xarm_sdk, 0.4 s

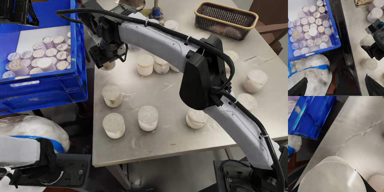R 374 182 93, 38 32 -87, 65 -76 1, 65. L 276 343 313, 51 1 -86, -1 -100 -2, 92. Camera -95 9 565, 55 5 -83, 5 -100 -3
right.set_servo_cartesian([373.5, 182.0, 93.3, 179.4, -29.6, 41.0])
right.set_gripper_position(599)
left.set_servo_cartesian([276.4, 342.8, 313.2, -178.8, -30.5, -1.2])
left.set_gripper_position(850)

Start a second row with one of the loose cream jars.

right.set_servo_cartesian([372.8, 183.7, 101.8, 179.9, -30.3, 41.3])
right.set_gripper_position(537)
